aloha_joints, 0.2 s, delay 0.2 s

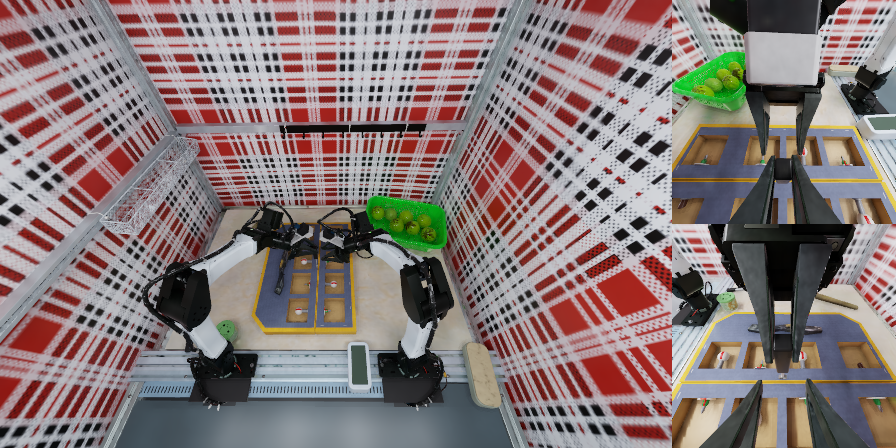R joints 22 103 74 -26 -55 -50, 339 -22 179, 1 88 -47, 100 -1 1, 42. L joints -22 100 76 -25 57 45, 338 13 208, 0 -91 -42, -100 0 0, 15. Camera -123 -76 892, 65 1 -76, 0 -100 -1
[-0.390, 1.738, 1.318, -0.438, 0.997, 0.790, 0.17, 0.377, 1.789, 1.286, -0.455, -0.952, -0.866, 0.45]

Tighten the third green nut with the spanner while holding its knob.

[-0.390, 1.738, 1.318, -0.438, 0.997, 0.790, 0.00, 0.460, 1.872, 1.250, -0.255, -0.904, -0.741, 0.45]
